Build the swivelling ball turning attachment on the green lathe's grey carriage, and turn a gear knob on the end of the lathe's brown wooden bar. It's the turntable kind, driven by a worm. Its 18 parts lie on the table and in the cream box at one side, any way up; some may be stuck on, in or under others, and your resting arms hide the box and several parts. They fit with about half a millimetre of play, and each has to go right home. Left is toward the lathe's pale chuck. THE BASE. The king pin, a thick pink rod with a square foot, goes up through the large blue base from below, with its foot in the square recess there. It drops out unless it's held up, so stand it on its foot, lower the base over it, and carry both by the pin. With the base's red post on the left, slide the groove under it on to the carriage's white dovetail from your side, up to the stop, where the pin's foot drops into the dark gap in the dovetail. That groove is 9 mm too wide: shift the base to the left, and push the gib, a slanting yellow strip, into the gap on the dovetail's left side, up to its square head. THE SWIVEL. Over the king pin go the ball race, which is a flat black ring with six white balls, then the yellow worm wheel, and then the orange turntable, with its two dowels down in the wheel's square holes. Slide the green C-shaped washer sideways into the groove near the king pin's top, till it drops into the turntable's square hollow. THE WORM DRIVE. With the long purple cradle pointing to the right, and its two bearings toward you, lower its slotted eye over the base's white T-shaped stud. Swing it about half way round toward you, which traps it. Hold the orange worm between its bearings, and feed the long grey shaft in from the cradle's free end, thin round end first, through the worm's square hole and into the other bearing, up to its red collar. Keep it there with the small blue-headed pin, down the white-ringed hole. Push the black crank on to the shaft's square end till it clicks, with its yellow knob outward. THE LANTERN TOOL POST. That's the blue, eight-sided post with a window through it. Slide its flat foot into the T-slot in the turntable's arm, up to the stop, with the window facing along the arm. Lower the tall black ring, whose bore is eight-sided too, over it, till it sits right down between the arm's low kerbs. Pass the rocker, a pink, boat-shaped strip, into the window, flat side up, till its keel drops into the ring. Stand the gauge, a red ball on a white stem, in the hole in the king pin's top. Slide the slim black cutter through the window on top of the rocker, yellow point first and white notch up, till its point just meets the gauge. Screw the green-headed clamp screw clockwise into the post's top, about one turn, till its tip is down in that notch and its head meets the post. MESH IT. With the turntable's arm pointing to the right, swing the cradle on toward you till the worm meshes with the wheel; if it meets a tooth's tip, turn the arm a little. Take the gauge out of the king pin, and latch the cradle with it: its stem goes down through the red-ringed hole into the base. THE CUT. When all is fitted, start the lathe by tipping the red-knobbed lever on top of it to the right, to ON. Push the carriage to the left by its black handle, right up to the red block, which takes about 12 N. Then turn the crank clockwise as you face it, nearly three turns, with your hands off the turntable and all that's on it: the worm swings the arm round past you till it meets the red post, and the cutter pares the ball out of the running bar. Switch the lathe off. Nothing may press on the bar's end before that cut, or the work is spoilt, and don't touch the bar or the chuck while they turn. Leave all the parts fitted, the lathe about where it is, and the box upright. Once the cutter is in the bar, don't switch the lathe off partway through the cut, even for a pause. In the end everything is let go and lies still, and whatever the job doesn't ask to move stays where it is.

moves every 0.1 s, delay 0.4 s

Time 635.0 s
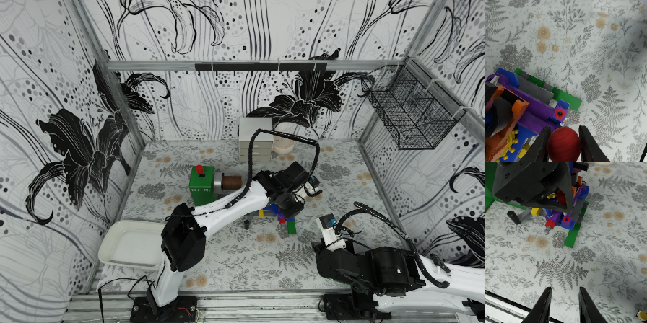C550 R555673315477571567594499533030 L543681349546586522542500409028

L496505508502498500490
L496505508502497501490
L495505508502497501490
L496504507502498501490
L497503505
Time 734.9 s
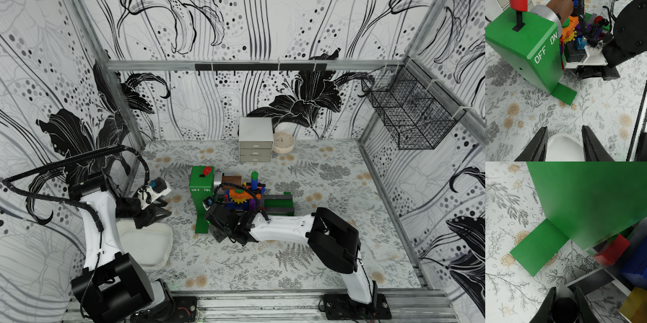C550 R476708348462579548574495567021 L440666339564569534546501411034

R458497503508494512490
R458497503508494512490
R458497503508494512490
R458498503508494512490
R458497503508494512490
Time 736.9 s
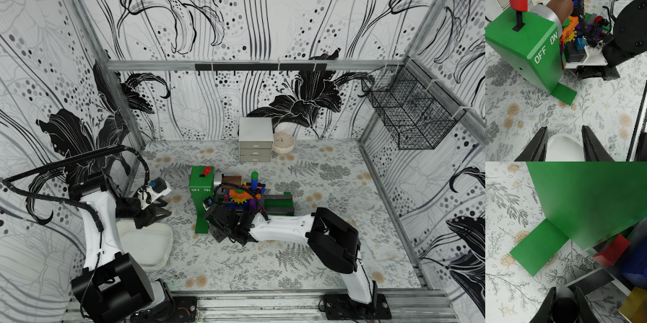C550 R476708348462579548574495567021 L440666339564569534546501411034

R458498503508494512490
R458497503508494512490
R458497503508494512490
R458497503508494512490
R458498503508494512490
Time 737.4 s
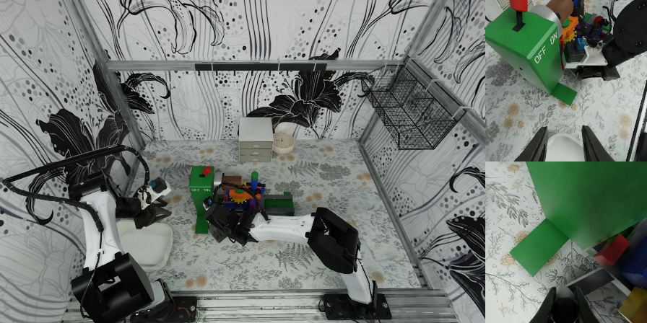C550 R476708348462579548574495567021 L440666339564569534546501411034

R458497503508494512490
R458497503508494512490
R458498503508494512490
R458497503508494512490
R458497503508494512490
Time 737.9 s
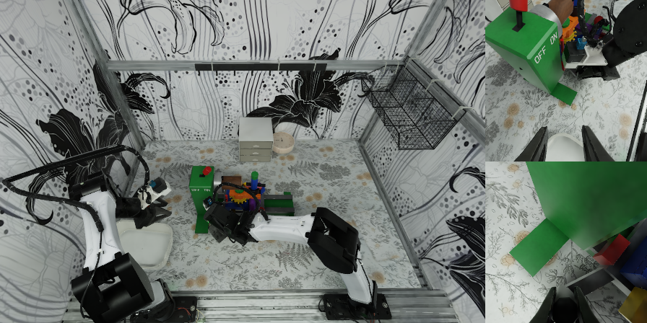C550 R476708348462579548574495567021 L440666339564569534546501411034

R458497503508494512490
R458497503508494512490
R458497503508494512490
R458497503508494512490
R458497503508494512490
R458497503508494512490
R458498503508494512490
R458497503508494512490
R458497503508494512490
R458497503508494512490
R458497503508494512490
R458497503508494512490
R458497503508494512490
R458498503508494512490
R458498503508494512490
R458497503508494512490
R458497503508494512490
R458497503508494512490
R473498502505496507490
R487500502503498504490
R497501501501500501490
R499501501500500500490
R499501501500500500514
R498501500500500500511
R497501499500499500509
R498502499
R498502498
R499502498
R503495493
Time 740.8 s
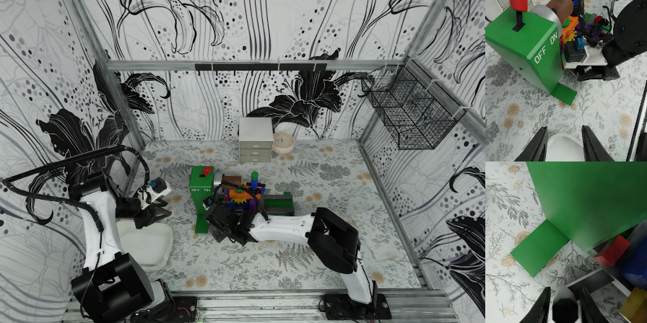C550 R475708348462579548575495567032 L440666339564569534546501411034

R507487489
R512479485
R515471482
R511470485
R507475491
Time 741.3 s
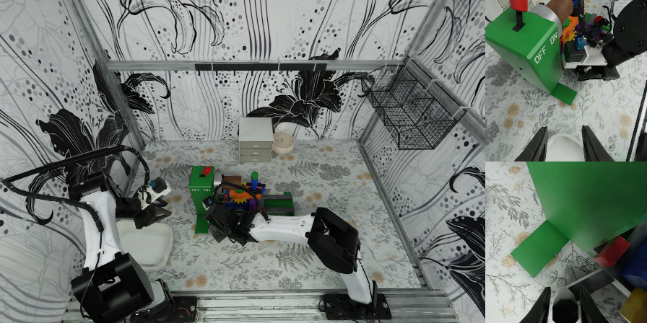C550 R475708348462579548574495567032 L440666339564569534546501411034

R506486495
R507493495
R506493496
R506493496
R504492497
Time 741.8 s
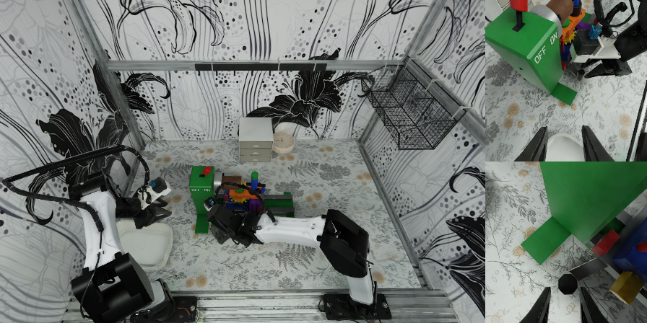C550 R478703344461579547573495568032 L440666339564569534546501411034

R503492498
R501493500
R500497501
hold
hold
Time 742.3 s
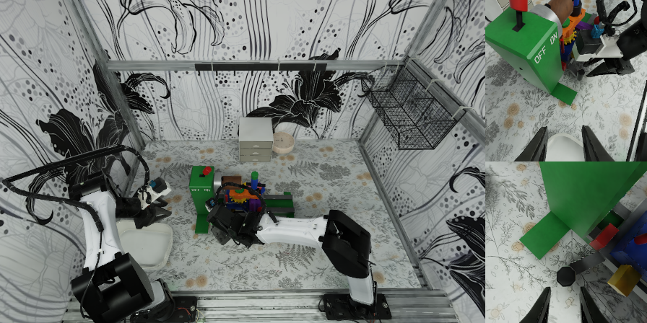C550 R479703343462580547573495568032 L440666339564569534546501411034

hold
hold
hold
hold
hold
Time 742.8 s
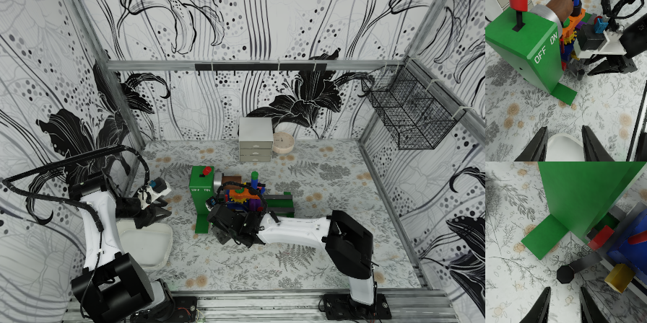C550 R479701343462579548574495567032 L440666339564569534546501411034

hold
hold
hold
hold
hold
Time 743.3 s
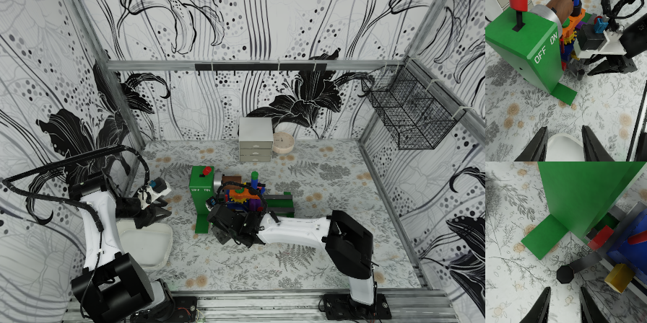C550 R479701343462579548574495567032 L440666339564569534546501411034

hold
hold
hold
hold
hold
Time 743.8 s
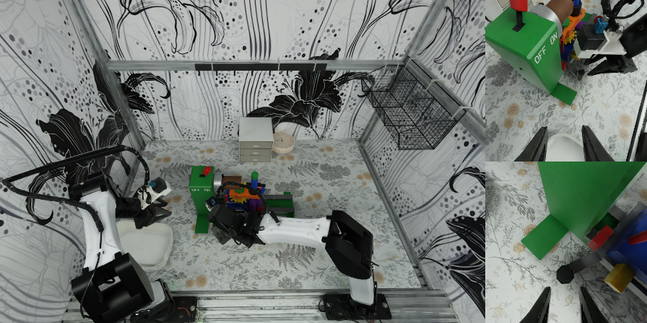C550 R479701343462579548574495567032 L440666339564569534546501411034

hold
hold
hold
hold
hold
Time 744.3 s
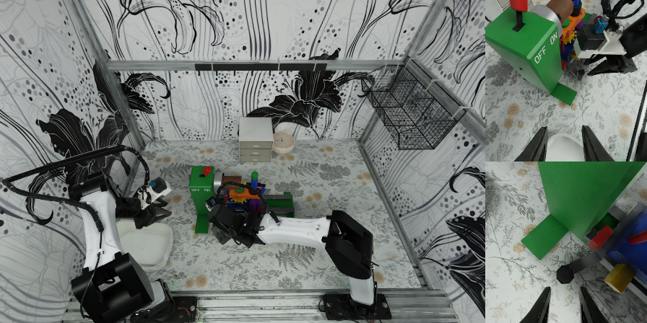C550 R479701343462579548574495567032 L440666339564569534546501411034

hold
hold
hold
hold
hold
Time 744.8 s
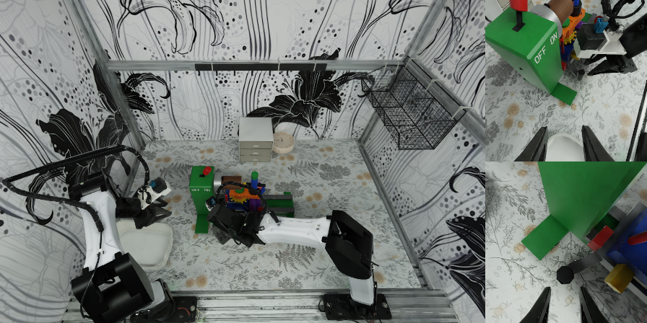C550 R479701343462579548574495567032 L440666339564569534546501411034

hold
hold
hold
hold
hold
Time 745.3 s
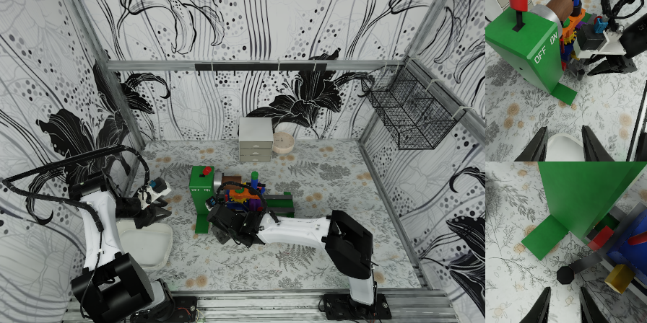C550 R479701343462579548574495567032 L440666339564569534546501411034

hold
hold
hold
hold
hold
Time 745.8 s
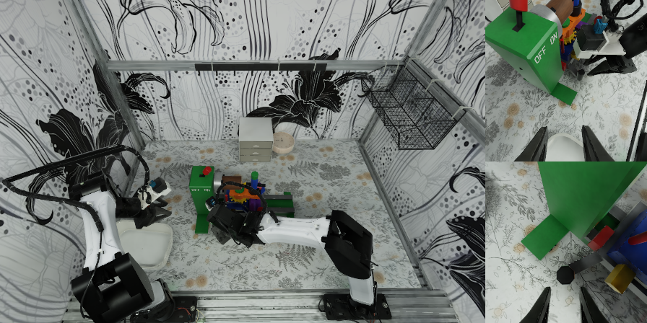C550 R479701343462579548574495567032 L440666339564569534546501411034

hold
hold
hold
hold
hold
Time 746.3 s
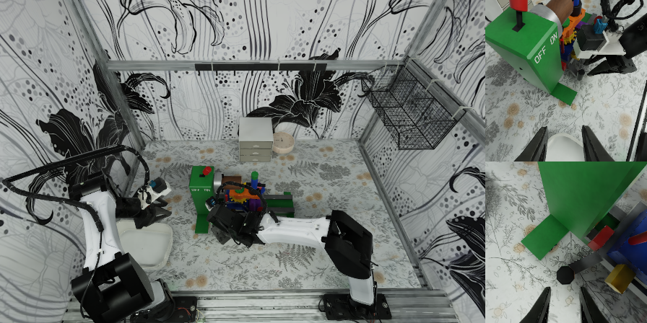C550 R479701343462579548574495567032 L440666339564569534546501411034

hold
hold
hold
hold
hold
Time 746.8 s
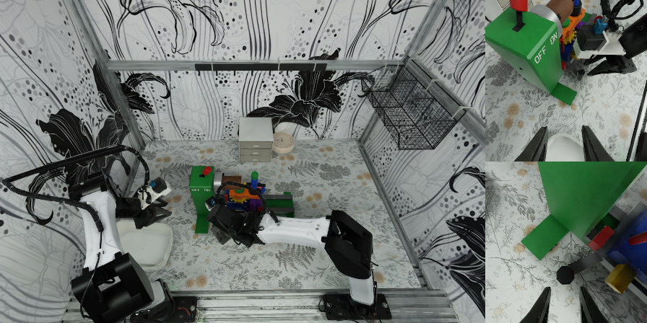C550 R479701343462579548574495567032 L440666339564569534546501411034

hold
hold
hold
hold
hold
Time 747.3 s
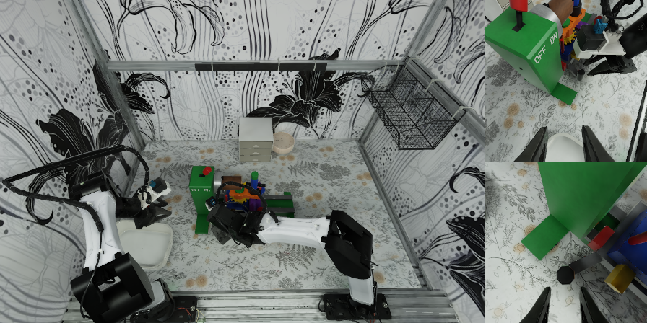C550 R479701343462579548574495567032 L440666339564569534546501411034

hold
hold
hold
hold
hold
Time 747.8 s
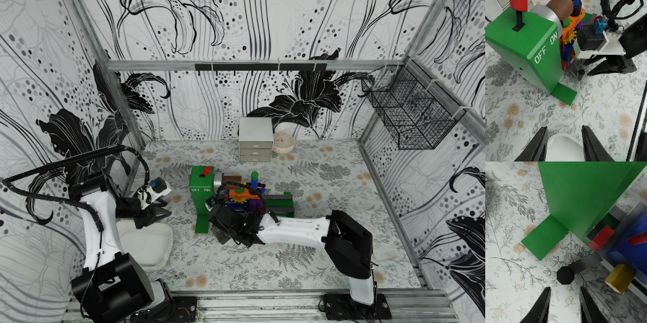C550 R479701343462579548574495567032 L440666339564569534546501411034

hold
hold
hold
hold
hold
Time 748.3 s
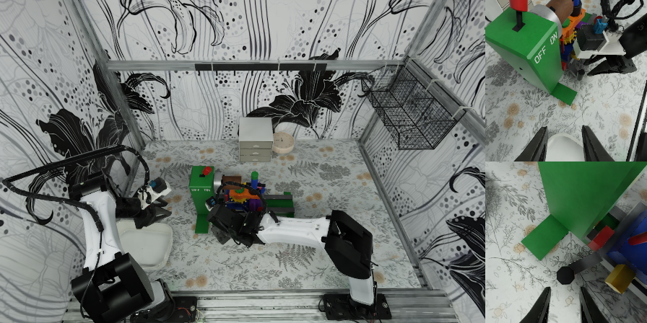C550 R479701343462579548574495567032 L440666339564569534546501411034

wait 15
R506502485498507500500
R511504470496512499500
R523506451495521498500
R537506439495528497500
R555501448499536499500
R565492463504542503500
R570487493508544506500
R570487514511545507500
R564489526512539506500
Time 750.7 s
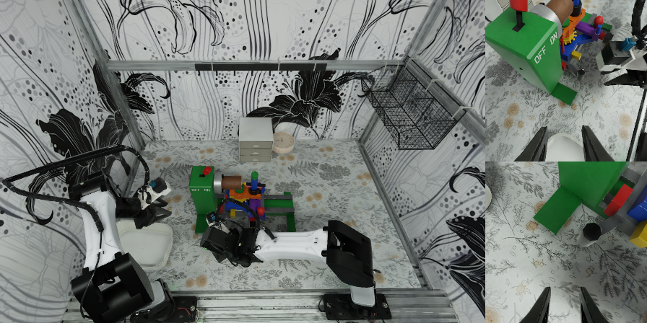C550 R480704330468582548581497558032 L440666339564569534546501411034

R556490528512533505500
R542490522510523503500
R530488515508514501500
R521488509506508500500
R518489506504505498500
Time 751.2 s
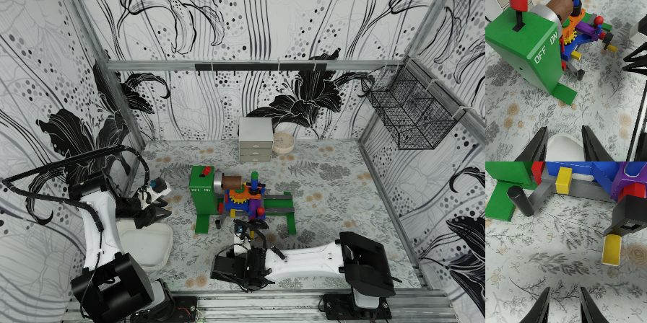C550 R499704321490577563599501515032 L440666339564569534546501411034

R518491505504504498500
R518491505503503497500
R515492505503502497500
R510495504502502498500
R505499502
